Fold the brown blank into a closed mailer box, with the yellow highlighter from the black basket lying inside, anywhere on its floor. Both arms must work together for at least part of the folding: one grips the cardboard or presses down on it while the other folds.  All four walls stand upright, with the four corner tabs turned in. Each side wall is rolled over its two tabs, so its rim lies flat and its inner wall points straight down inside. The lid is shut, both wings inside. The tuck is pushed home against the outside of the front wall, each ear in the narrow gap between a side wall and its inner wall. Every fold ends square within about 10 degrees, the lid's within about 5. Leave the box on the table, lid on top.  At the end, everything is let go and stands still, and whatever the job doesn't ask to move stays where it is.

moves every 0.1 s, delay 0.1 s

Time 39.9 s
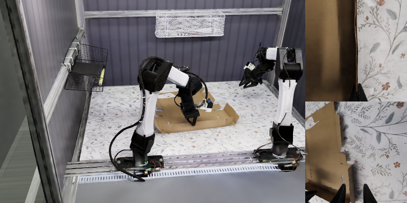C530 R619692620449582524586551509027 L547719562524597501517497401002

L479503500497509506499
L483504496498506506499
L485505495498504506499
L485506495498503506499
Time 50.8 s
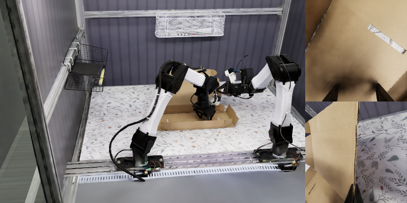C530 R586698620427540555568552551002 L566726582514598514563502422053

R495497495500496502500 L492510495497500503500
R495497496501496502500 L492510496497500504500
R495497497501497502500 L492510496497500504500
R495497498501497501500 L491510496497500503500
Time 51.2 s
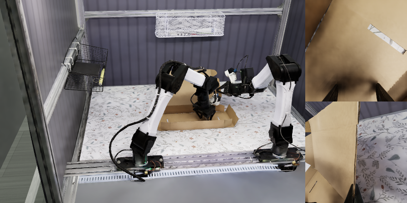C530 R586697619426541554567553552002 L566726582514598514563502423053

R496497499 L492510496497500503500
R497497501 L492510496497500503500
R498497501 L493510496497500503500
R498497501501500501534 L495505498498500502500
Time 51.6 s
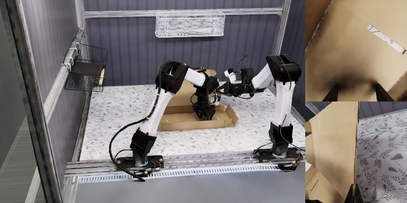C530 R585697619425540552566553553002 L566726582514598514564502423053

R498497502501500501534 L497500500499500501500
R509500499497501498522 L497494501
R527505503493504495500 L497489501
R538507505489508492500 L497484501
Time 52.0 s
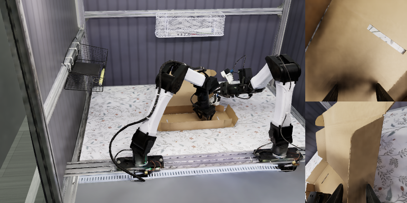C530 R579696613417538542556557560034 L566726582513598514564502423053

R545508509487511491500 L497479501
R541511511484515488500 L494469506502499498500
R535516511480516486500 L492459512506498495500
R530519510480517485500 L480461512507496494500
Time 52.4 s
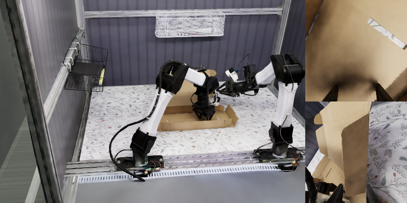C530 R586695612418544537558563553035 L564726581511599511564502423053

R530521511481518484500 L467461509507495493500
R531523510482518483500 L459464506507494493500
R530521511485517485500 L471466508508496493500
R530520511486517485500 L475468509509497492505
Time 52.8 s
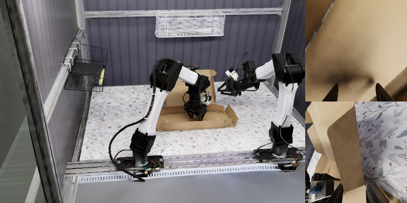C530 R588696612422553534563566542035 L554725581509599511568502427053

R530522511485517484500 L473471508509498492505
R530523511483517483500 L466472506509497492500
R529522511486516484500 L474471509509498492500
R527526510484516484500 L476471512510497492500
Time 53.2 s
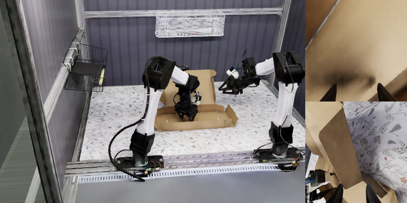C530 R590695613428561532569566531035 L540724579509599513573502432058

R527531508482516484500 L475474512511496492500
R526530509482515484500 L470476509510495492500
R525530509481515484490 L477485509509497493500
R524531507481514485490 L490491510508499494500
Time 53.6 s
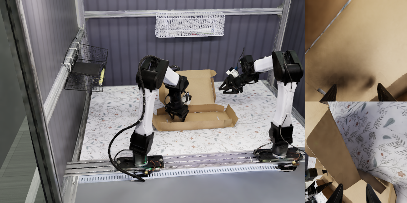C530 R590696614432567528573566520033 L529724579510598516578502437058

R523532506481514485494 L501496509507502495500
R522534504480513485487 L504496507506503495500
R521533504481513485487 L504497506505502496500
R521532504482512486494 L503499504504502497500
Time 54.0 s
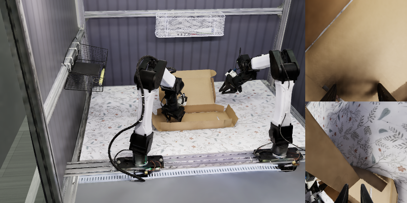C530 R590699614434573521575566507016 L526726579511598517579502439058

R522530503485511486500 L503500504503502497500
R522529505487510486488 L502502502502502498500
R521528507489509486488 L501503501501502498500
R520528509489509486500 L501505500
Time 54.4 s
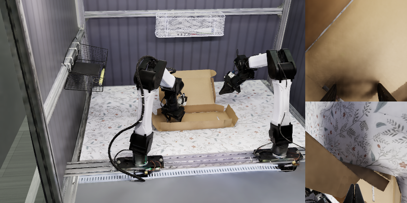C530 R589701614436575515576565499003 L526726579511598518579503438058

R519529510489509486500 L500506498500501499500
R521527508491509486500 L500506498
R523526506492508486500 L500506498
R525524504494508486500 L500506498
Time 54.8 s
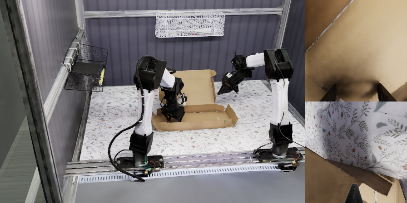C530 R587703616436576511576565494000 L526726579511598518579503438058

R525523505495507486500 L499506498
R525524505495507486500 L499506499
R525524506495507486500 L500506498
R523522506496507487500 L500506498
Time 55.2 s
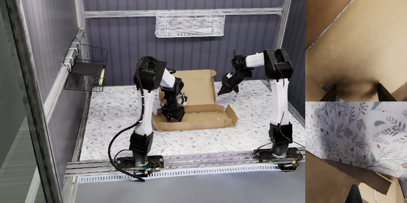C530 R588704615438578510577563492000 L526726579511598518579503438058

R520516504498505489500 L499506498
R517509504500504491500 L500506499
R513505505501503494500 L499506498
R508503504501502496500 L500506498
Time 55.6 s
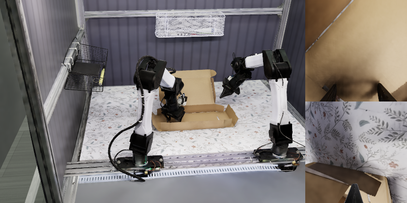C530 R591708615444582509581557487000 L526726579511598518579503438058

R504501503501501498500 L499506498
R501500502 L500506498
L499506498
L500506498
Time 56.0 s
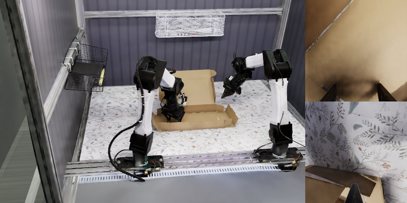C530 R593708616447584510583554486000 L526726579511598518579503438058

L500506499
L499506498
R501493503509499498514 L497507494497501501500
R503486505517498496509 L495509490495500503500
R505480502524497494513 L495509490495500502500
R505471499530497493505 L495509491496500502500
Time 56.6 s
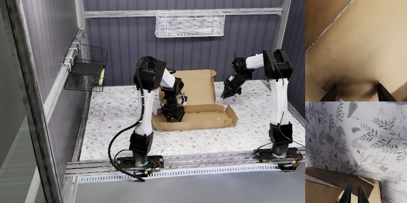C530 R594709617449585514584553489012 L526726579511598518579503438058

R505466500533497492512 L495508491496500502500
R503467501533498491509 L495508491496500502500
R497471503531499488510 L495509490496500502500
R491473503529500486506 L495509491496500502500
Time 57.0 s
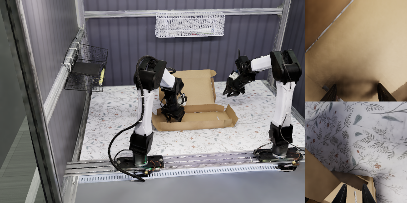C530 R597702614455583535588547503025 L526726579511598518579503438058

R485472503528500485508 L495509491496500502500
R484471503528501485506 L495508491496500502500
R486470503528502485509 L495508491496500502500
R486469503529503485506 L495509491496500502500
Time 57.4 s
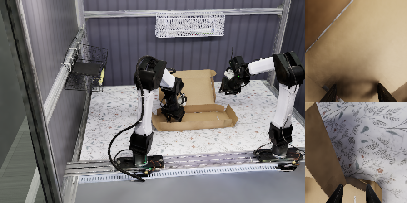C530 R591697612466579551594531515036 L526726579511598518579503438058

R483471501528502487508 L495508491496500502500
R480472499526501490506 L495508491496500502500
R483482507521501494500 L495509491496500502500
R488491515516501498500 L495509490496500502500
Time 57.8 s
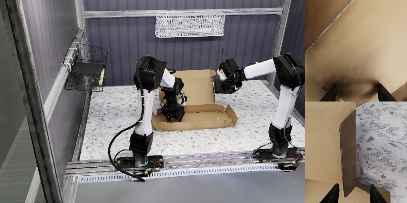C530 R584694610474573563596515522045 L526726579511598518579503438058

R490501520511499502495 L495509491496500502500
R488513520506496504495 L495509491496500502500
R492510514504493509494 L495508491496500502500
R496500509504489514494 L495509491496500502500
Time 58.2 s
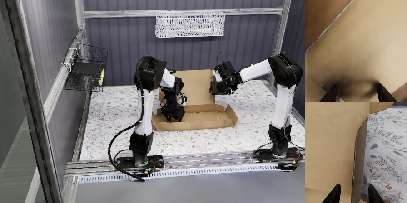C530 R579695613474568569596511525042 L526726579511598518579503438058

R498492505504487518494 L495508491496500502500
R497488503505485519494 L495509490496500502500
R494486500505483520494 L495508491496500502500
R492485499505482520494 L495508491496500502500
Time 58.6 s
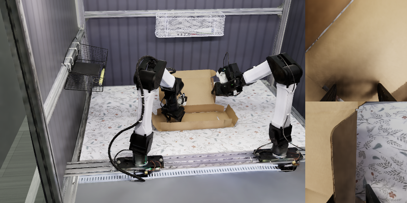C530 R582700616462566565592523531033 L526726579511598518579503438058

R493485498505482520494 L495508491496500502500
R493486498505482520494 L495509491496500502500
R493490497504482520494 L495508491496500502500
R493493496504482519494 L495508491496500502500
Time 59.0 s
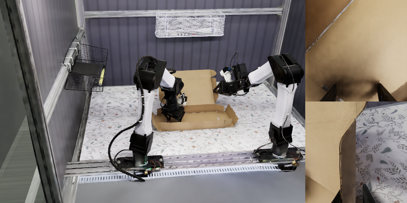C530 R584698618441556558580541543023 L526726579511598518579503438058

R496496497503483517494 L495509491496500502500
R499499498502485516494 L495508491496500502500
R498498497503489512494 L495509491496500502500
R496494497504491509494 L495509491496500502500
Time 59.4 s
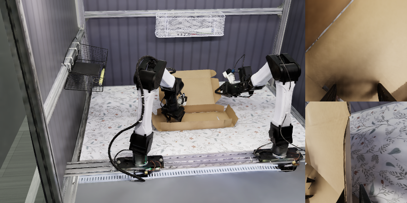C530 R585700619428548550569553549016 L526726579511598518579503438058

R494490496505494506500 L495508491496500502500
R495490497505495505500 L495508491496500502500
R496492497504497504495 L495509491496500502500
R497493498504497503495 L495509491496500502500
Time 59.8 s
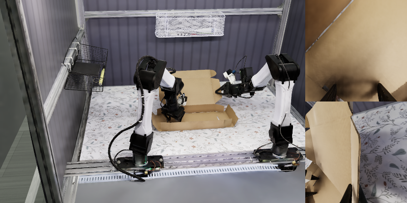C530 R585700619423544546563557553006 L526726579511598518579503438058

R497495498503498502500 L495509490496500503500
R499496499503499502500 L495509491496500502500
R499496499503499502500 L495508491496500502500
R499496499503499501500 L495509490496500502500
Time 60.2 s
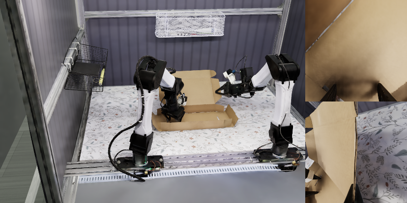C530 R584700618422542545562557554002 L526726579511598518579503438058

R498498501501499501500 L495509490496500503500
R498499504499499500500 L495509491496500502500
R498499507 L495508491496500502500
R498498510 L495508491496500502500
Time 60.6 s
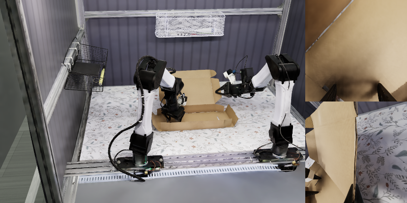C530 R584700618421541545561557555002 L526726579511598518579503439058

R498498509 L495509490496500503500
R498498507 L495509490495501503500
R499498506 L495509490495501503500
R499497505 L495509490495501503500
